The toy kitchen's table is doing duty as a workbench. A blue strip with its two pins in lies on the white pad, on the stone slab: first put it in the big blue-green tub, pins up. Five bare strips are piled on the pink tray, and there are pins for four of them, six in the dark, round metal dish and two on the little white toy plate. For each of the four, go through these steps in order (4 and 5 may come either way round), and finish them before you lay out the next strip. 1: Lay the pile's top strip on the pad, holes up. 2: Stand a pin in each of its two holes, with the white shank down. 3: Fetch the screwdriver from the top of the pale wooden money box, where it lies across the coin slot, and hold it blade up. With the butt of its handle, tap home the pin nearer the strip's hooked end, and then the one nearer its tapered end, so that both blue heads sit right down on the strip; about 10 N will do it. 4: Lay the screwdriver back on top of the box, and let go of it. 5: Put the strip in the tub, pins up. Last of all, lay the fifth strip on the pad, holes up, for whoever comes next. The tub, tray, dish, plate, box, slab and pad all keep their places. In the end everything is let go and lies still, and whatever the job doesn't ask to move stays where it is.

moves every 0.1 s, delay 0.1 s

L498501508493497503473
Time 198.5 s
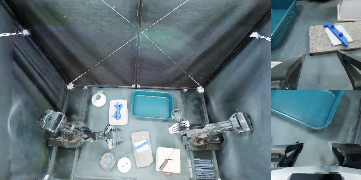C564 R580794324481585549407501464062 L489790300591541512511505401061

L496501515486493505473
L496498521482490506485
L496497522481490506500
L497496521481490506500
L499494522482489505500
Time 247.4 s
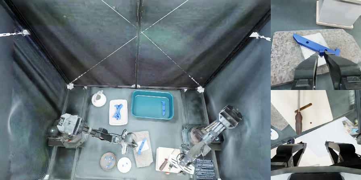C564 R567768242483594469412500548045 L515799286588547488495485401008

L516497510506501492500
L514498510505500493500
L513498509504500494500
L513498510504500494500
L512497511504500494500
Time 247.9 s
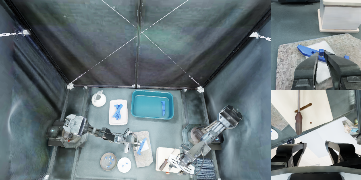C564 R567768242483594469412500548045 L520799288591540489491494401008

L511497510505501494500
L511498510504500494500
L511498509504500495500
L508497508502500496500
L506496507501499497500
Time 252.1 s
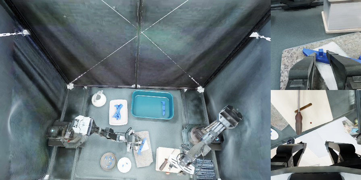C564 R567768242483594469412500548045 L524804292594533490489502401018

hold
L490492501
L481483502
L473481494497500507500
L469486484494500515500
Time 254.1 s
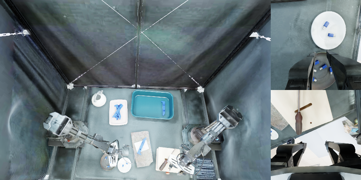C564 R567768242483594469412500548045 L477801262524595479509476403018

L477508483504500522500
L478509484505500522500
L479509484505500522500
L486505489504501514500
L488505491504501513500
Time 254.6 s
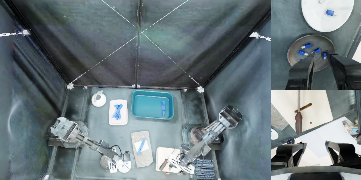C564 R567768242483594469412500548045 L468805255493599485515486402018

L488505491504500513500
L487506491504500513500
L491503493503501509500
L493502494503501507500
L493502494503500507500
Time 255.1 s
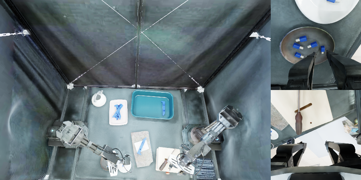C564 R567768242483594469412500548045 L464807253478597490516493402018

L493502494503500507500
L493502495503501508500
L493501494502501507500
L493502495502500507500
L496500496502500504500
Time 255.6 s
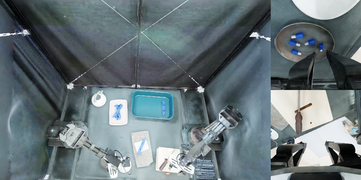C564 R567768242483594469412500548045 L461809251469595494516499401018

L498499497
L499498498
hold
hold
hold
hold
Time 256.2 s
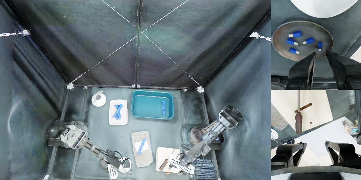C564 R567768242483594469412500548045 L461809250467594494516500401018

hold
hold
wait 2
L500503501500503501500
L501506502499506500500
L501507502499505500500
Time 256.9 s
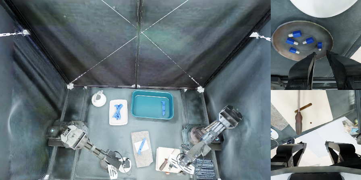C564 R567768242483594469412500548045 L461810250466594496513500401018

L501508501
L500507501
L500507501
L499508501
L499506502
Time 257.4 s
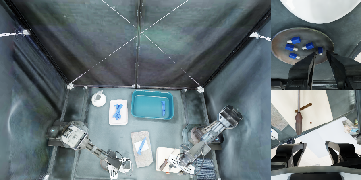C564 R567768242483594469412500548045 L461812250467594495512499401018

L498504502
L497503502501500501495
L498503503500500501495
L498503503
L498502502
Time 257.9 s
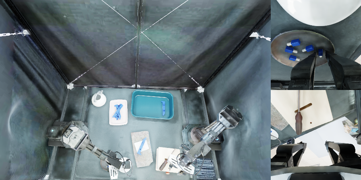C564 R567768242483594469412500548045 L462813250467594496511499401014

L497502502
L498501502
L499501501
hold
hold
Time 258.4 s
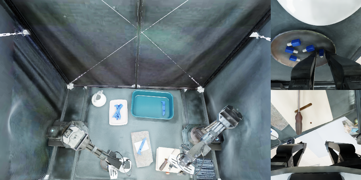C564 R567768242483594469412500548045 L461814250466594496511500401014

L500500501500500500495
L500500500500500500495
L500500500500500500495
L500500501501500500495
L500500500500500500495
L500500501500500500495
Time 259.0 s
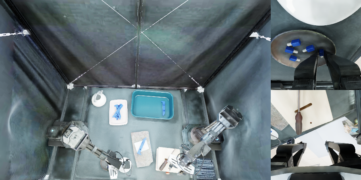C564 R567768242483594469412500548045 L461814250466594496511500401008

L500500500500500500495
L500495500500500500505
L500490500
L501486500
L502481499
L511479501496500491500
L519480503493500483500
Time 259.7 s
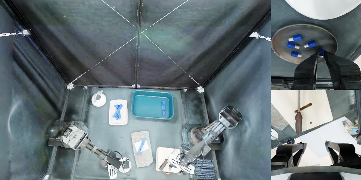C564 R567768242483594469412500548045 L460811251466594496510500401008

L523481507491499478500
L524482509491500477500
L524483509492500477500
L523484509493501477500
L524484509493501476500
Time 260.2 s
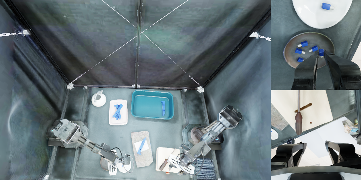C564 R567768242483594469412500548045 L469805255497599485508485401008

L525485509494502476500
L526485510495502476500
L526486511495502476500
L528487512496502476500
L530488513497501476500
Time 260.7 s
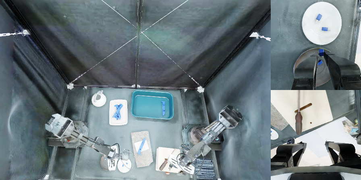C564 R567768242483594469412500548045 L479802259529593478499477403008

L531489514498501476500
L532490514499502476500
L534491515500502476500
L535492515501502476500
L535495516502502476500
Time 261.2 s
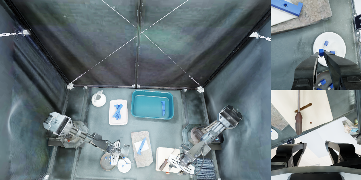C564 R567768242483594469412500548045 L492799266558578476490478403008

L535498517503502477500
L535500517504502477500
L534500517504502477500
L531501516504501479500
L527501514504501482500
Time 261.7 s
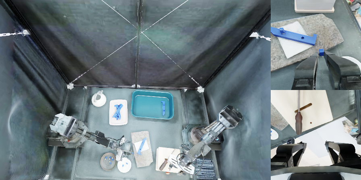C564 R567768242483594469412500548045 L507799274580555479482489402008

L523500511503501485500
L515499507502500490500
L513498505502500492500
L512498504502500492500
L513498505501500492500
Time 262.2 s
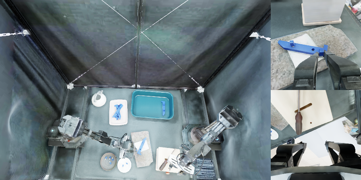C564 R567768242483594469412500548045 L512800277587544481480497402008

L514496505501500492500
L514495504501500492500
L514494503501500492500
L513495503501501492500
L511495503501501494500
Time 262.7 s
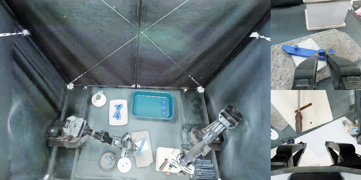C564 R567768242483594469412500548045 L516800279591537481480500402008

L509495502501500496500
L506494500500500497500
L505494499
L505494499
L505495499
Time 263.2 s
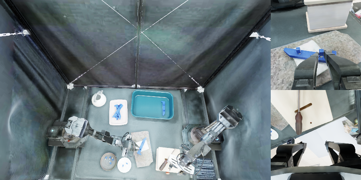C564 R567768242483594469412500548045 L517800280592535481480501402008

L504496499
L502498500
hold
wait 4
L500503500
L501506500
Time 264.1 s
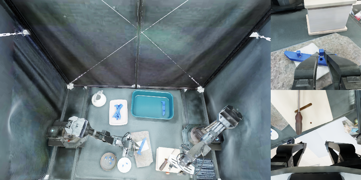C564 R567768242483594469412500548045 L518799280592534481480501402008

L501507500
L501505500
L500502500
hold
hold
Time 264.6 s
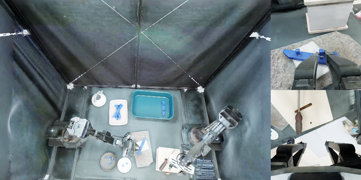C564 R567768242483594469412500548045 L518801280592534481480501402008

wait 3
L500502500
L499505501
L499505501
L499505501
L499506500
L499506500
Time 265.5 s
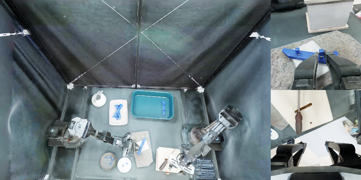C564 R567768242483594469412500548045 L518803280592534481480501402008

L499505500
L499503500
hold
hold
hold
L500501500501500500514
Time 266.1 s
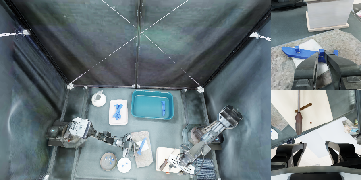C564 R567768242483594469412500548045 L518804280592534481480501402008

L500501500501500500511
L500501500500500500506
hold
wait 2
R496504503500502500500 L496496501
R492508505499504500500 L491492502
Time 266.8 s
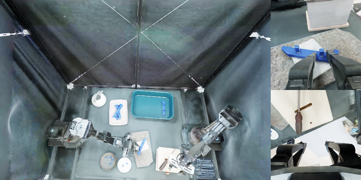C564 R567768242483594469412500548045 L518804280592534481480501402018

R490512508500505500500 L487488503
R490514509501506499500 L486484503
R493512507501504499500 L489487503
R493512507501504499500 L488491506500499498516
R492513508500505499500 L487493508499498496516
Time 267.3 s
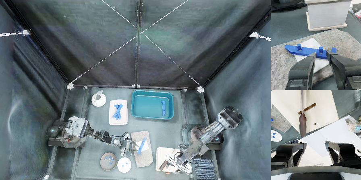C564 R562771245480593470416500554045 L514801281592534481480501402025

R491514509501505499500 L486494510499498494509
R491514509501506499500 L485493511499498493500
R492513508501505499500 L486495511499498494500
R493512508500505499500 L487496511499498495500
R494513508501504499500 L486499510500498495500
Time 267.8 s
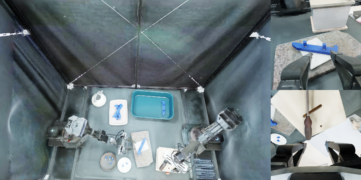C564 R558775247478593471420500560045 L509798285596524484483501402033

R495513507501504499500 L486500509500498496500
R496512506501504499500 L486502509500499497500
R496511506500504499500 L487503509500499498500
R496511506500503499500 L488504508500499498500
R497510506501503499500 L490504506500499498500
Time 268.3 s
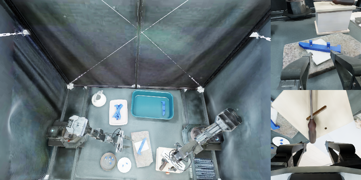C564 R556779249477593472423500564045 L505797289598517486486502401033

R499510504 L492504503
R500511503 L494505502
R501511502 L495505501
R501511503 L496505501
R501510503 L496505501
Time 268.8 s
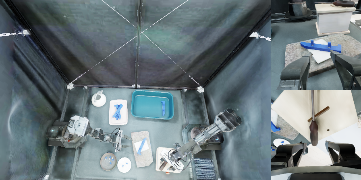C564 R555781250476593473424500565045 L504797289598515486486502401033

R501510503 L496505501
R501508503 L496505501
R501508502 L498502501
R502509502
R502509502
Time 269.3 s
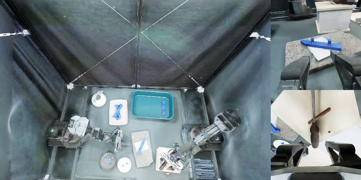C564 R555783250476593473424500565045 L503798290598516486486502401033

R502510502
R502509502
R502509502
R502510502
R503509502
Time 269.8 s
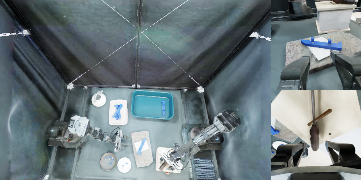C564 R555786250476593473424500565045 L503798290598516486486502401033

R502507502
R502504502
R502504502
R502504502
R502504502
R502503502
R501502501
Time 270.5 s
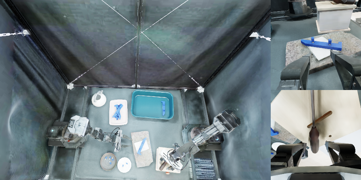C564 R555787250477594473424500565045 L503798290598516486486502401033

hold
hold
hold
R500500500500500499460
R500500500500500500460
R500500500500500500469
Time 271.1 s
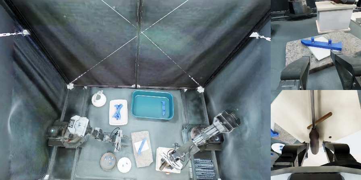C564 R555787251477594473424500565023 L503798290598516486486502401033

R500499499499500500478
R500499500500500500478
R500500500500500500478
R500492499
R500484500
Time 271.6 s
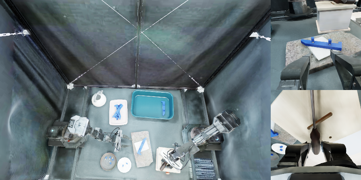C564 R555787251478594473424500565023 L503798290598517486486502401033

R499477499
R497472498
R493479500499492503490
R489487503500484505490
R486492505500481506490
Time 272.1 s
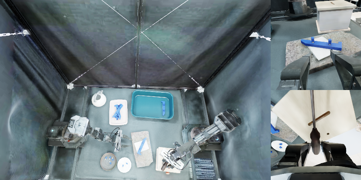C564 R555782252480594473417499556023 L503798290598517486486502401033

R486495505499480505490
R486495504499480506490
R486495504499481506490
R486495503498481507490
R487496504498480507490
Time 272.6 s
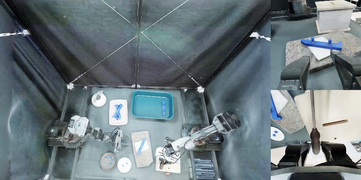C564 R551782254483593466404492526023 L503798290598517486486502401033

R486495504498481508490
R486495504498481508490
R486496504498481509490
R486495504497481510490
R486495504497481511490
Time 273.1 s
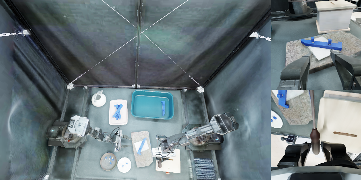C564 R548782257485590459402481494023 L503798290598517486486502401033

R485494504497482511490
R485494504497482512490
R486494504497482512490
R486494504497483513490
R485493504497483513490
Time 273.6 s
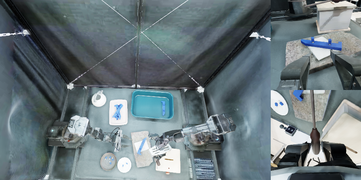C564 R544783259485586451413465466023 L503798290598517486486502401033

R485493504497483514490
R485493504497484515490
R485493505497484515490
R485493504497484516490
R486493505497485516490
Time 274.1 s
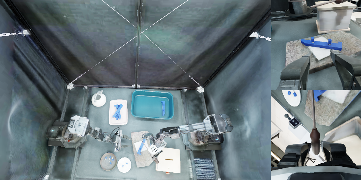C564 R540783261483581443434448446023 L503798290598517486486502401033

R486492505497485517490
R486493505497486517490
R485493504498486517490
R485493504498486518490
R485493505498486518490
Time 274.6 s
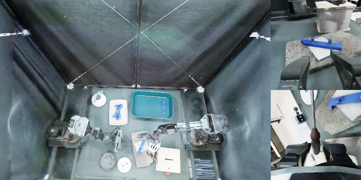C564 R536783264479574436463434435023 L503798290598517486486502401033

R485493505498487519490
R485494505498487519490
R485494505498488519490
R486494505499488519490
R486494505499488520490
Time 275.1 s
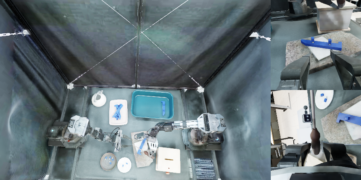C564 R532784266475567430497427431023 L503798290598517486486502401033

R486494505499489520490
R487495504499489521490
R487495504500489521490
R489496504500490520490
R489497504500491520490
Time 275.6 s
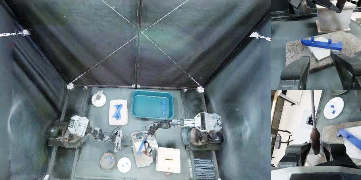C564 R527785268470559425532432434023 L503798290598517486486502401033

R489497505500491520490
R490498505500491520490
R492499504501492520490
R492499504501493520490
R494498502500496513490
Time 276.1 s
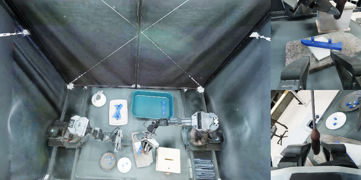C564 R523786270465551422561449439023 L503798290598517486486502401033

R495498502500496512490
R494498503501495513490
R494498503501496513490
R494498503501497512490
R495498502501497512490
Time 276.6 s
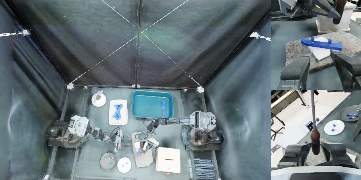C564 R521787271462547420574463443023 L503798290598517486486502401033

R495498502501497512490
R496497502500498510490
R496497503500498510490
R496498503500498510490
R495498502501498511490
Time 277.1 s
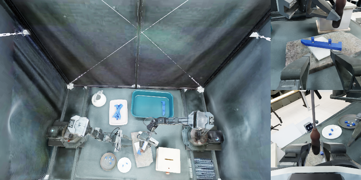C564 R519788272459543420582478447023 L503798290598517486486502401033

R496498502501498511490
R496497502501498511490
R495498503501498510490
R495497503501498511490
R495497502501498511490
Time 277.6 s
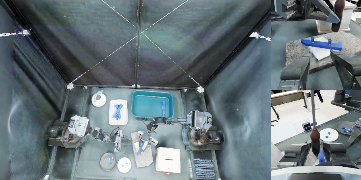C564 R517789273457540419587494450023 L503798290598517486486502401033

R497496501500499507490
R499496501
R500496501
R500496500
R499495500
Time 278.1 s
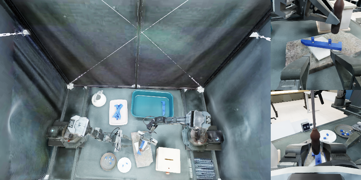C564 R517790274456538419588499452023 L503798290598517486486502401033

R499495500
R500496500
R500497500
R500497500
R500497500
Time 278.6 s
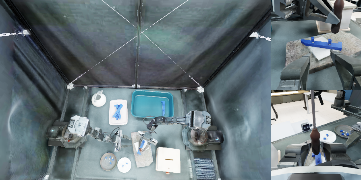C564 R517789274455537419587498451023 L503798290598517486486502401033

R499497500
R499497500
R499497500
R500498500
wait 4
R500501501
R500503502
R500503503
R500505504
R500507504
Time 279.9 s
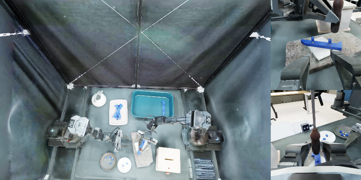C564 R516788275455537419587500451023 L503798290598517486486502401033

R500508504
R501510503
R501510503
R501511504
R501511504
